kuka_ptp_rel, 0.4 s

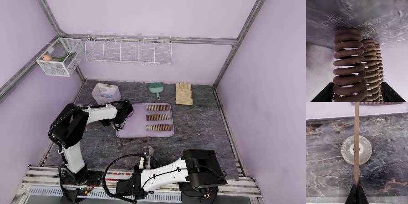R joints 99 100 58 -55 41 100, 69 -29 62, 65 -2 -76, -1 -100 1, 5. L joints -31 108 65 -50 -59 89, 343 264 87, 40 75 -53, -86 50 5, 68. Camera -107 -62 824, 62 1 -79, 4 -100 1

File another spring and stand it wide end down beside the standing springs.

R: PTP_REL {A1 0.00, A2 3.94, A3 -3.94, A4 7.76, A5 -0.17, A6 -0.11}
R: GRIP(0.0)
L: PTP_REL {A1 0.04, A2 0.12, A3 0.31, A4 -0.50, A5 0.29, A6 -0.27}
L: GRIP(68.5)
